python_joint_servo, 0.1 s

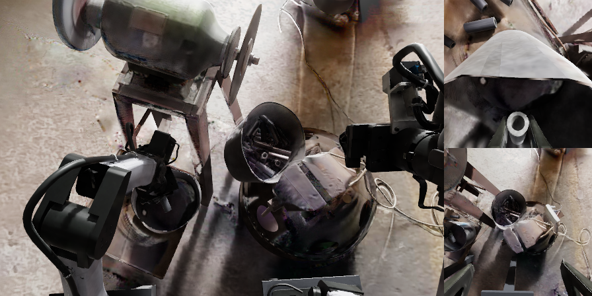R joints -13 76 99 -84 -7 -11, 274 -275 600, 51 1 -86, 1 -100 -1, 92. L joints -20 124 57 -25 1 -42, 291 127 178, -2 0 -100, 38 -93 -1, 20. Camera 96 -9 1099, 33 -4 -94, -6 -100 2
right.servo_j([-0.221, 1.328, 1.736, -1.465, -0.115, -0.194])
right.gripper.move(0.092)
left.servo_j([-0.350, 2.158, 0.989, -0.433, 0.013, -0.737])
left.gripper.move(0.020)

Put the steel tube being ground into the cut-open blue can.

left.servo_j([-0.350, 2.158, 0.989, -0.433, 0.012, -0.737])
left.gripper.move(0.000)
